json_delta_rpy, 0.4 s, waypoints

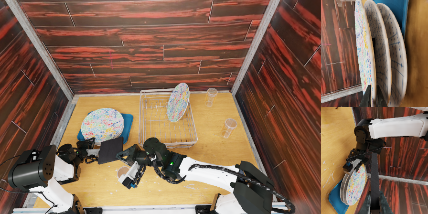R 178 105 244, 20 95 -25, 7 24 97, 12. L 358 313 64, 91 -26 -32, -31 9 -95, 7. Camera -110 -69 898, 64 0 -77, -2 -100 -2

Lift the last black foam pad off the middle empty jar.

{"right": {"position": {"x": 17.7, "y": 10.3, "z": 12.3}, "rotation": {"roll": 1.5, "pitch": 0.0, "yaw": 3.4}, "grip": 0.00}, "left": {"position": {"x": -31.1, "y": -4.7, "z": -29.5}, "rotation": {"roll": -2.1, "pitch": 7.2, "yaw": -1.4}, "grip": 0.18}}
